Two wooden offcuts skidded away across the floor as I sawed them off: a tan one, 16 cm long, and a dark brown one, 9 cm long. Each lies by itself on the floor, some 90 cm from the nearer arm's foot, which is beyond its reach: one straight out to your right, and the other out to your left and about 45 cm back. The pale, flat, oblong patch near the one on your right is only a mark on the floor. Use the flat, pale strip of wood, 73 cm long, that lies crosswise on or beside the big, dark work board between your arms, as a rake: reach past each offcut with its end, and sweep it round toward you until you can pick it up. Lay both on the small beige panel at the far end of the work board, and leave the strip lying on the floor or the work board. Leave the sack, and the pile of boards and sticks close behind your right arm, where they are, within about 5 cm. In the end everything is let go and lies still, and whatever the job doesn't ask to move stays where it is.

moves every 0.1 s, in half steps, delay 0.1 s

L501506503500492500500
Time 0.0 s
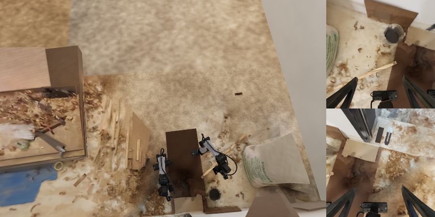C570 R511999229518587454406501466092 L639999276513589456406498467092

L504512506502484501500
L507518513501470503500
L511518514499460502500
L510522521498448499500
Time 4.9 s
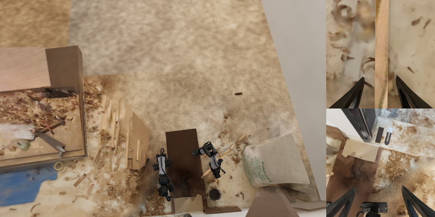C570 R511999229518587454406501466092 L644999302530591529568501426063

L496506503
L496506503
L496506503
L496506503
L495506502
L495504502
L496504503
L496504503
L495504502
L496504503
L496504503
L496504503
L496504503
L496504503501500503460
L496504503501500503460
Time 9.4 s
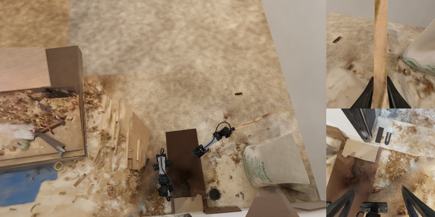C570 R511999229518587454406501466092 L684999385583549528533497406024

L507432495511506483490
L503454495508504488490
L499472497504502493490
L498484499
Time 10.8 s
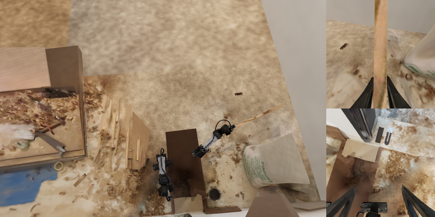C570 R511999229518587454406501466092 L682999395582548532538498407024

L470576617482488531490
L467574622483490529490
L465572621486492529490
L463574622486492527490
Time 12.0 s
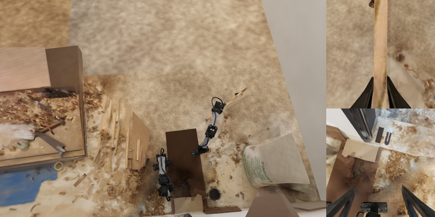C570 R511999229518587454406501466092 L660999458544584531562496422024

L441612598487488525490
L452610577487490520490
L463606560490494515490
L477590528488498514490
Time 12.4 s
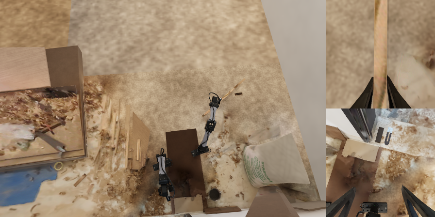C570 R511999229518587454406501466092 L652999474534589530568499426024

L487576507486500513490
L494560495487500512490
L496552494489500508490
L498546490489502508490
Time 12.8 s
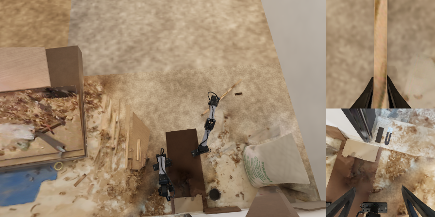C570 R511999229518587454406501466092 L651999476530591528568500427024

L499544488490502506490
L500542487490502506490
L500542487490502506490
L500542487491502504490
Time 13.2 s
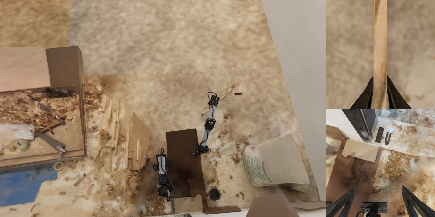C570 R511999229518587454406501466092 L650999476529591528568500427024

L500540487491502504490
L499536488491500504490
L497532487491500504490
L495530488492500503490
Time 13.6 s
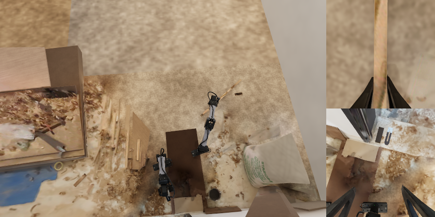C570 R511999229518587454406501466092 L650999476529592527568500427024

L495524488494500504490
L496518489494500504490
L496516489494500504490
L496514491
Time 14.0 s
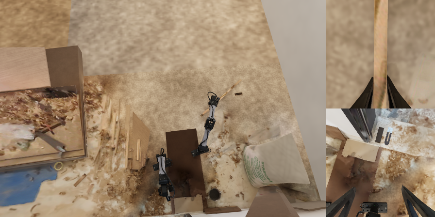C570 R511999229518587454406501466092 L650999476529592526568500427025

L496512494
L496508494
L498506495
L499504497
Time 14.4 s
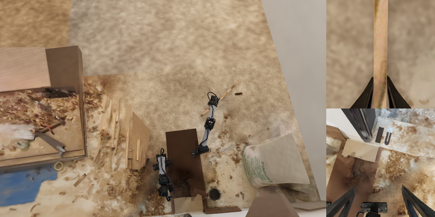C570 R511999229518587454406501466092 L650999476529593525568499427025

hold
hold
hold
L500496500
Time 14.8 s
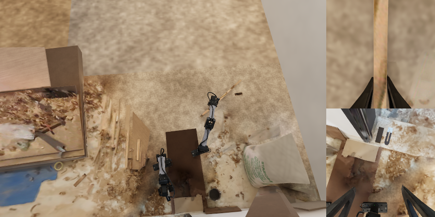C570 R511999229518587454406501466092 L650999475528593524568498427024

L501496503
hold
L501496503
L499496502
L499496502
L498496499502506501490
L497496496500510500490
L496496494500516500490
L494496495500520500490
L493494496503524499490
L495492497504528497490
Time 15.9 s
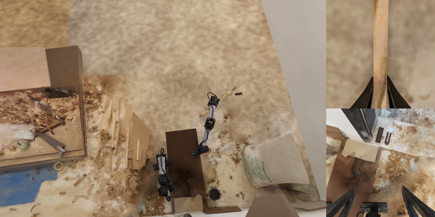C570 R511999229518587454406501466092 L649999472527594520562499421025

L496490495505530496490
L495488497503532495490
L495486497504532493490
L496486500505534494490
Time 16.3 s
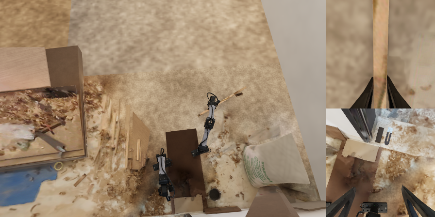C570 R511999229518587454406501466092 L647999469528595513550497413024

L496486500506534492490
L496486500506532492490
L496484498506532492490
L496484498507530490490
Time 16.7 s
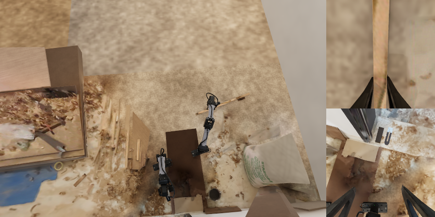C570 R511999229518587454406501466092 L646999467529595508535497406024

L496484498507530490490
L496484495505530489490
L495484493504528488490
L495484493504528488490
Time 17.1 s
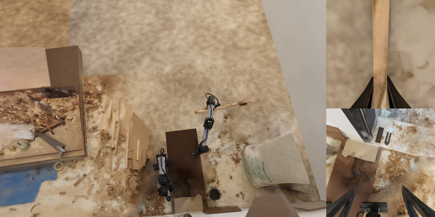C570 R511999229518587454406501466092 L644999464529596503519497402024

L496484494505528489490
L498484495505528489490
L496484494505526489490
L497484492505526489490
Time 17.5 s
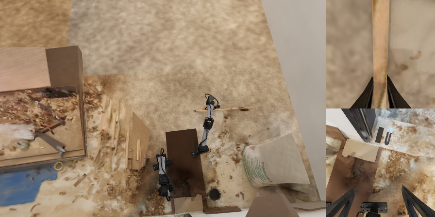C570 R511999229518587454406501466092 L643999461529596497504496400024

L496484491504526488490
L495484488504526488490
L496484487504524488490
L497484487504524488490
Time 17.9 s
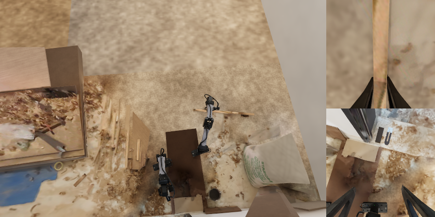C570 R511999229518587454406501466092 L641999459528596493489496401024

L496484482501524489490
L494484477501524489490
L496484478501524489490
L495484475500522491490
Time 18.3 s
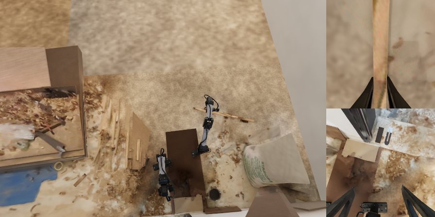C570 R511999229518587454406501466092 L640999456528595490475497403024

L495484475500522491490
L495482475500520491490
L496484478500516491490
L496482482499514493490
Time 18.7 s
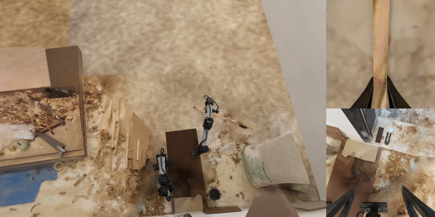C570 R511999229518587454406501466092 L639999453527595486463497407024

L495482484499510493490
L496482489502508492490
L500482496502504492490
L501482498502500492490
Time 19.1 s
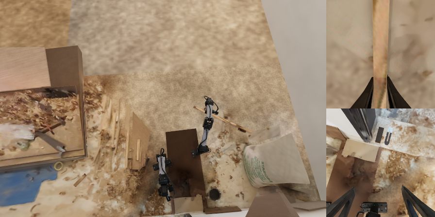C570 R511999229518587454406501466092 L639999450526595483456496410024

L500468491500494487490
L498452486497488480490
L505426464494482468490
L512398450491478455490
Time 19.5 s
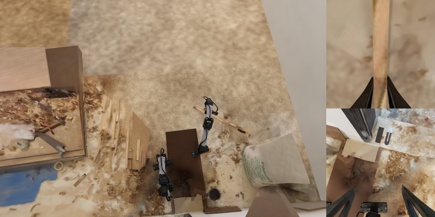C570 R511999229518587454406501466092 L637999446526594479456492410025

L534374425492476444490
L556360407498476438490
L570356397500476437490
L576354395501476436490
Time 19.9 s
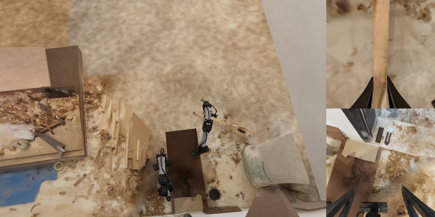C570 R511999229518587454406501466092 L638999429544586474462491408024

L575360392499476436490
L573364391497476436490
L574366390494478436490
L575366388494478436490
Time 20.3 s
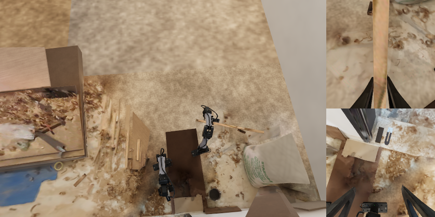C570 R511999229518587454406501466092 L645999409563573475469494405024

L570372397493480438490
L565378403492480440490
L555394427493482447490
L548408441492484453490
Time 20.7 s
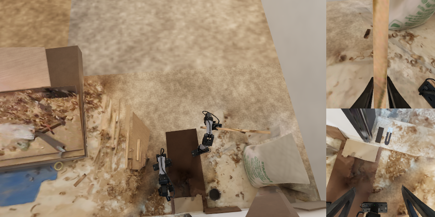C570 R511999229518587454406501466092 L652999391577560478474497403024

L534428468492488462490
L524444483493490470490
L519454494497492474490
L518456496498494477490
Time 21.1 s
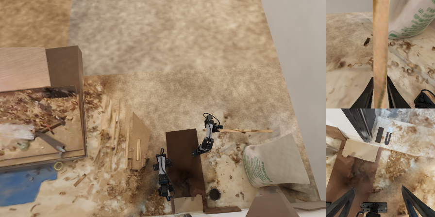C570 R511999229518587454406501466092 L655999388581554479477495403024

L517454497500494478490
L517454497503496477490
L515460497502496479490
L513470497500498482490
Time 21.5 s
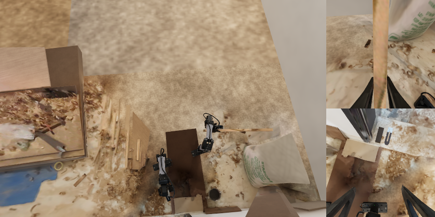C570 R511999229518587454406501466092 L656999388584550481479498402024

L508480497497498487490
L505490498497500492490
L503496499
hold
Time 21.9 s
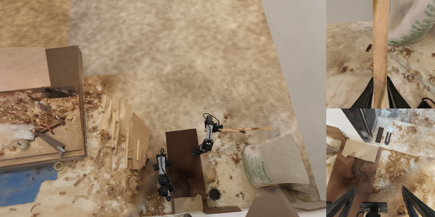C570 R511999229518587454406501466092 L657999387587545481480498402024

hold
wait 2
L501490489498502495490
L505476478496504487490
L514456451493508474490
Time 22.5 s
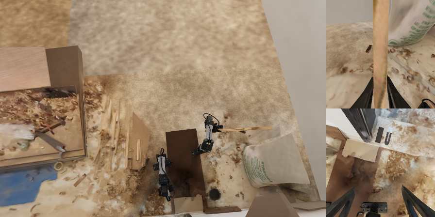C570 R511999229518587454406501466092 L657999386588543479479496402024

L519438431493514461490
L527442399499526457490
L533454382512536454490
L529472373523544463490
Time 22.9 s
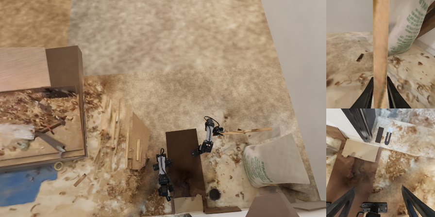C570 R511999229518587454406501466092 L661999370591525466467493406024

L521482371529546470490
L510494379531548480490
L501502384530548486490
L491510394529548492490
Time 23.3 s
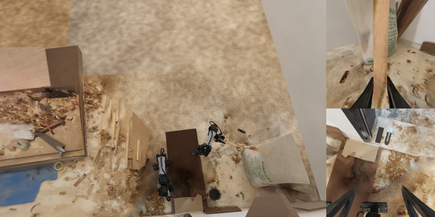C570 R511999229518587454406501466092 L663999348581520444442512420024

L483518397527548496490
L476524402529550497490
L469528406530550499490
L464530412531550500490
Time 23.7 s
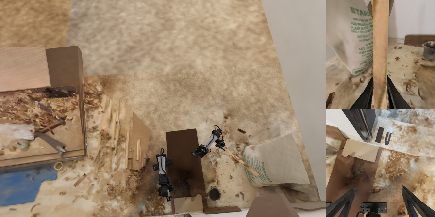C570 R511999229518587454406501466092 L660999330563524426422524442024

L459532417530548502490
L456534424529548504490
L453534429529548506490
L450536434529546506490
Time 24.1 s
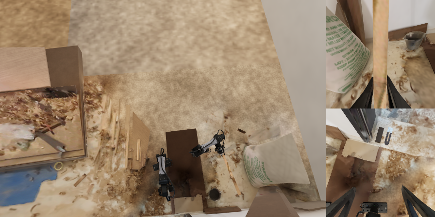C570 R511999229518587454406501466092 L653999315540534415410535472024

L449536438529546506490
L444536442529544506490
L445538445529544508490
L443538449532542507490
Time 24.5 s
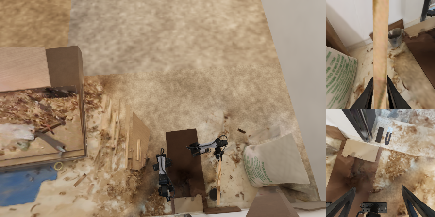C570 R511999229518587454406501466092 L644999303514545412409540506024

L442538450532540507490
L439540451534538508490
L438540450538536508490
L435544447543532508490
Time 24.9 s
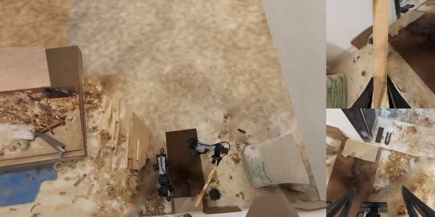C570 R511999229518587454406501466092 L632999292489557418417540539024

L434544444545530505490
L429548437547524504490
L426550429551520501490
L421548422549514496490
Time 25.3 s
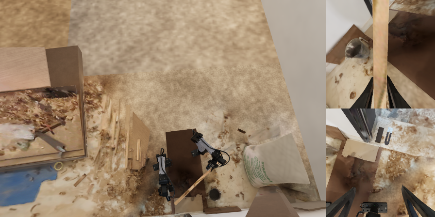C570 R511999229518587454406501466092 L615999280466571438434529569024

L419540416546508490490
L415532412537504485490
L411530410531502482490
L407530410525500481490
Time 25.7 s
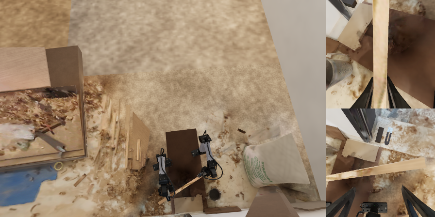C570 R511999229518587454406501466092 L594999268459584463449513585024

L402528410521500481490
L397528412515500483490
L392530412511502483490
L387534413508502484490
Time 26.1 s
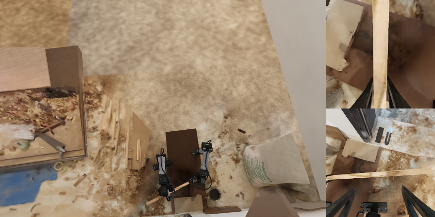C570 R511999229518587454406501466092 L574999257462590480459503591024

L384536414505502485490
L382540415503502486490
L378542418500502487490
L380552423500502487490
